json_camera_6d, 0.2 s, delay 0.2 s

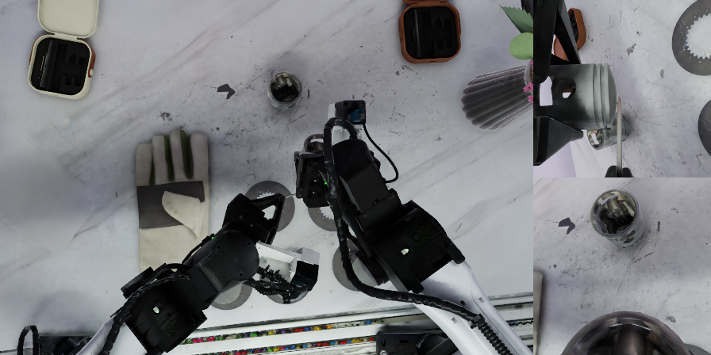R 80 -31 714, -28 -46 84, 96 -7 28, 59. L 15 37 697, 56 -53 64, -22 65 73, 2. Camera 865, 2 -5 -100
{"right": {"position": [0.080, -0.031, 0.714], "rotation": [0.072, -0.888, -0.455, 0.957, -0.068, 0.283], "gripper": 0.059}, "left": {"position": [0.015, 0.037, 0.697], "rotation": [0.799, 0.547, -0.250, -0.218, 0.650, 0.728], "gripper": 0.002}}

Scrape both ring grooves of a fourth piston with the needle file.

{"right": {"position": [0.080, -0.031, 0.714], "rotation": [0.073, -0.887, -0.455, 0.957, -0.065, 0.281], "gripper": 0.019}, "left": {"position": [0.005, 0.023, 0.694], "rotation": [0.842, 0.499, -0.204, -0.195, 0.634, 0.748], "gripper": 0.000}}
